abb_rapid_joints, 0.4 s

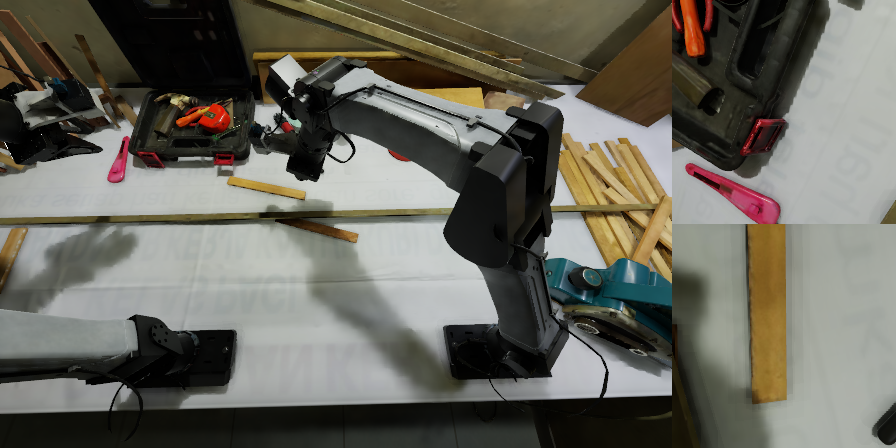R joints 44 137 124 -61 -10 -31, 363 83 91, 8 31 -95, 97 -25 0, 16. L joints 30 99 90 -61 20 96, 369 459 204, 45 -13 -88, -84 -38 -38, 35. Camera 63 10 539, 36 -1 -93, -2 -100 0
T_ROB_R: MoveAbsJ [44.0,137.3,123.9,-60.7,-9.8,-30.6], vmax, fine, tool0;
T_ROB_R: g_MoveTo 15.6;
T_ROB_L: MoveAbsJ [30.4,99.0,89.9,-60.6,20.2,95.7], vmax, fine, tool0;
T_ROB_L: g_MoveTo 35.3;

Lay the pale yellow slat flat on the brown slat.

T_ROB_R: MoveAbsJ [45.3,138.9,129.0,-63.3,-9.4,-28.9], vmax, fine, tool0;
T_ROB_R: g_MoveTo 16.6;
T_ROB_L: g_MoveTo 36.0;
